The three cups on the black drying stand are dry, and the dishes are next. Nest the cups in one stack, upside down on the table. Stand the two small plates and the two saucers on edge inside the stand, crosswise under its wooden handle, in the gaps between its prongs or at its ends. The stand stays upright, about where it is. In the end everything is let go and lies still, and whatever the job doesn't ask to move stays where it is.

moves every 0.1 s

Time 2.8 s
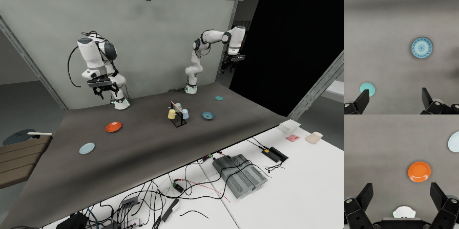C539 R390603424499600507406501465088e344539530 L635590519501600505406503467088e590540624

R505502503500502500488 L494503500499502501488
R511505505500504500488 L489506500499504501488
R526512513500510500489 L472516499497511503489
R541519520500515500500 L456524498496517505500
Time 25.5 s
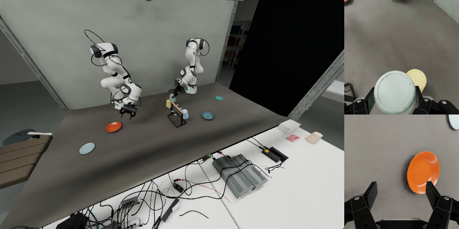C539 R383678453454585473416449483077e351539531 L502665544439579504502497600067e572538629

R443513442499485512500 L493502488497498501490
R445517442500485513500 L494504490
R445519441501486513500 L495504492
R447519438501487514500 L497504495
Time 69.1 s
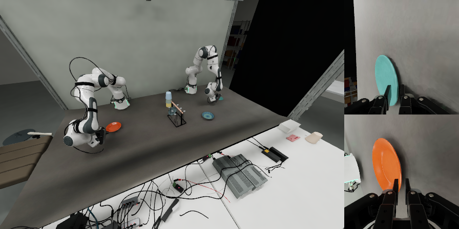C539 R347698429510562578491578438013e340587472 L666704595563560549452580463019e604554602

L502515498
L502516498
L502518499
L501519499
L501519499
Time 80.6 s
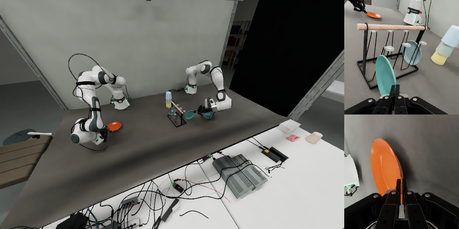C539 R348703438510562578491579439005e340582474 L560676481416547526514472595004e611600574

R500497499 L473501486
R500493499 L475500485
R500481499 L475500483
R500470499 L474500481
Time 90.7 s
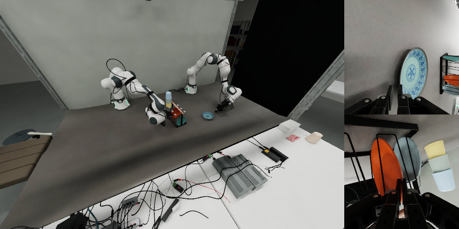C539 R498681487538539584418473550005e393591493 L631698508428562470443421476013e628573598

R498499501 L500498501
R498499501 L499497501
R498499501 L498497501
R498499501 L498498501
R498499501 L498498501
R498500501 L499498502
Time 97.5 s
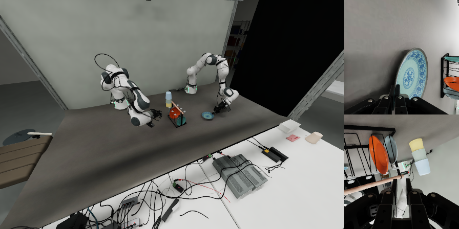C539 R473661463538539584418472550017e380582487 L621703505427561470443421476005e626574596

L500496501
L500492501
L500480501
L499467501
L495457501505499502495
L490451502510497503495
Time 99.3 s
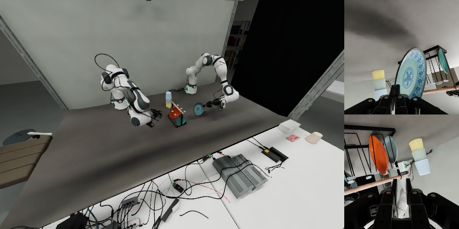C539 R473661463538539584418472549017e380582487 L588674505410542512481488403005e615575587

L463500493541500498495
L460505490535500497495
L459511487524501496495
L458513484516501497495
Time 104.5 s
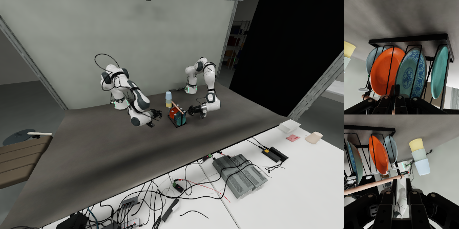C539 R473661463538539584418472549017e380582487 L535679484409538518493527404005e596588573

L488507492
L492505493
L495504493
L496503493
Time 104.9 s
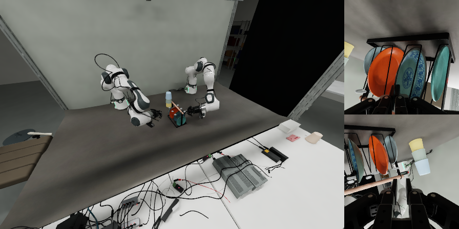C539 R473661463538539584418472549017e380582487 L533679484409538517493527404005e595589572

L496503493
L496503493
L497503494
L498503494
L499502495
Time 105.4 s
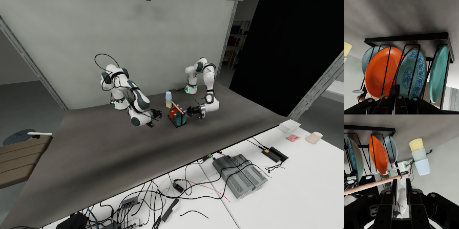C539 R473661463538539584418472549017e380582487 L532680483409537517494527404005e595590572

L501501497
hold
L502499501
L501499502
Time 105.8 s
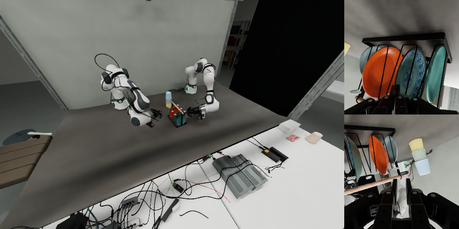C539 R473661463538539584418472549017e380582487 L532681482408537516494527404005e595591571

L501499502
L501499502
L501499502
L501499502
L501499502
L501499502
L501499502
L501499502
L501499502
L501499502
L501499502
L501499502
L501499502
L501499502500500500514
L501499502500500500512
L501499502500500500512
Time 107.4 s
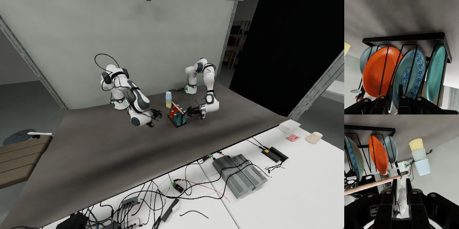C539 R473661463538539584418472549017e380582487 L532680482408537516494527404016e595591572

L500500502
L502500501
L505499501
L514496500
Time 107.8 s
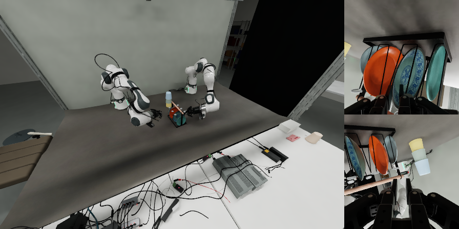C539 R473661463538539584418472549017e380582487 L533680482408537516494527404016e596590572

L522492498
L537488498
L549485498
L559477503
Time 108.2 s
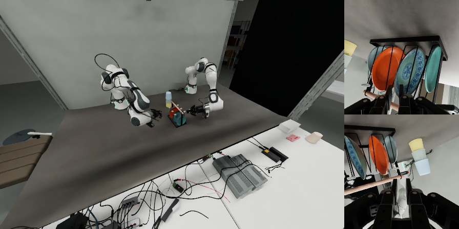C539 R473661463538539584418472549017e380582487 L544676482408536516493527404016e600589573

L564471508
L558465514
L551462518
L534469516
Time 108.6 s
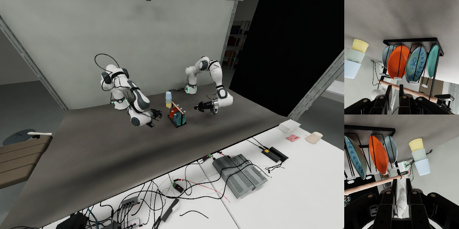C539 R473661463538539584418472549017e380582487 L563665485408536516494527404016e606585577

L520478514
L506490510
L498499507
L496504504
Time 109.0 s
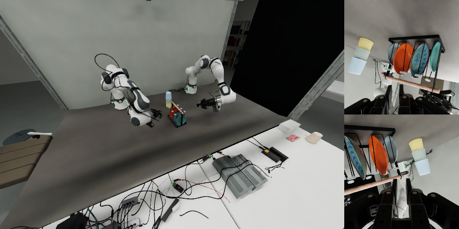C539 R473661463538539584418472549017e380582487 L567660488408536516494527404016e608581580

L496505503
L497504502
L497504501
L497503500
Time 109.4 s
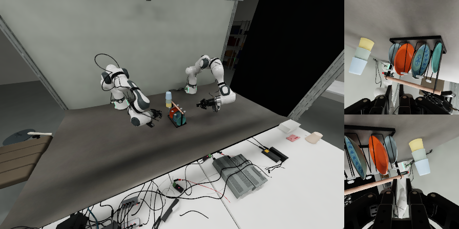C539 R473661463538539584418472549017e380582487 L567661489408536517493528404016e608581580

L498502499
L498502499
L499501498
L499501498
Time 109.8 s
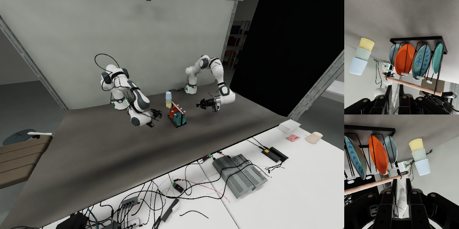C539 R473661463538539584418472549017e380582487 L566661489408536517493528404016e607580580

L500500498
hold
hold
hold
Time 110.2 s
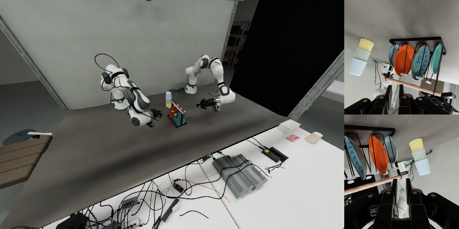C539 R473661463538539584418472549017e380582487 L566661489409537517494528404016e607580580

hold
hold
hold
hold
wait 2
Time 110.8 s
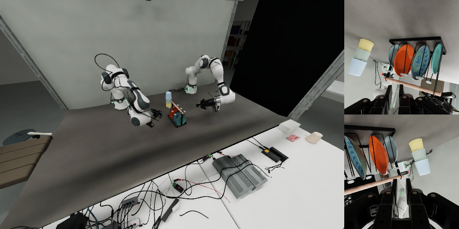C539 R473661463538539584418472549017e380582487 L566661489409537516494527404016e607580580

hold
hold
hold
hold
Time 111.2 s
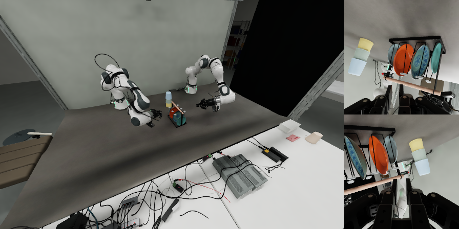C539 R473661463538539584418472549017e380582487 L566661488408537516494527404016e607580580

hold
hold
hold
hold
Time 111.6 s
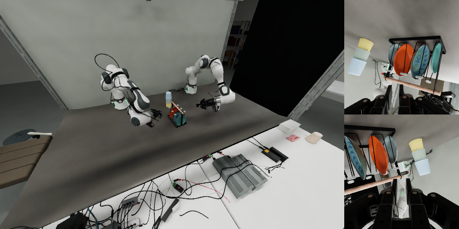C539 R473661463538539584418472549017e380582487 L566661488408537516494527404016e607580580

done
